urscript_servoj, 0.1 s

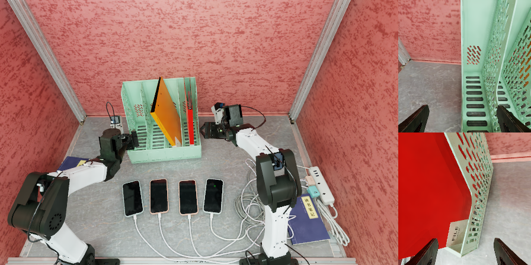R joints 14 114 86 -15 -24 14, 507 -106 154, 56 55 -62, 34 -83 -44, 65. L joints -13 96 50 25 -17 -6, 478 245 177, 94 9 -33, 9 -100 0, 83. Camera -148 -74 908, 65 1 -76, 0 -100 -1
servoj([0.2425, 1.9884, 1.5053, -0.2578, -0.4166, 0.2382]) # right
rq_move(77) # right
servoj([-0.2281, 1.6670, 0.8692, 0.4396, -0.2995, -0.1116]) # left
rq_move(27) # left

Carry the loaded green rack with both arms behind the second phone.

servoj([0.2347, 1.9685, 1.4826, -0.2803, -0.4072, 0.2294]) # right
rq_move(76) # right
servoj([-0.2308, 1.6494, 0.8597, 0.4303, -0.3123, -0.1157]) # left
rq_move(25) # left
